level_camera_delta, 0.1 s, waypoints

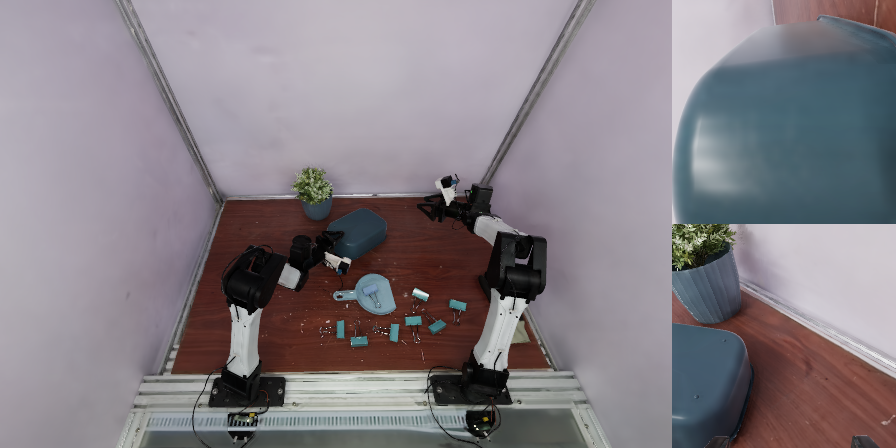R 309 707 683, -77 26 59, 64 16 76, 50. L 2 792 574, 73 20 66, -12 98 -16, 67. Camera 874, -1 77 64, 100 1 0

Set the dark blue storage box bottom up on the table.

R499493497501499500499 L499509496500502503459
